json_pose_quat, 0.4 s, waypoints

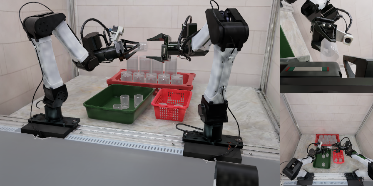R 263 -24 288, 7 100 -6, 30 4 95, 71. L 257 30 296, 28 -93 23, 85 13 -50, 40. Camera -870 -264 489, 92 23 -33, 24 -97 0
{"right": {"position": [0.263, -0.024, 0.288], "rotation": [0.080, -0.132, -0.716, -0.681], "gripper": 0.071}, "left": {"position": [0.257, 0.030, 0.296], "rotation": [0.482, 0.222, 0.577, -0.620], "gripper": 0.040}}

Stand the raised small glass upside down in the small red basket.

{"right": {"position": [0.269, -0.004, 0.289], "rotation": [0.069, -0.140, -0.713, -0.684], "gripper": 0.070}, "left": {"position": [0.257, 0.030, 0.295], "gripper": 0.029}}
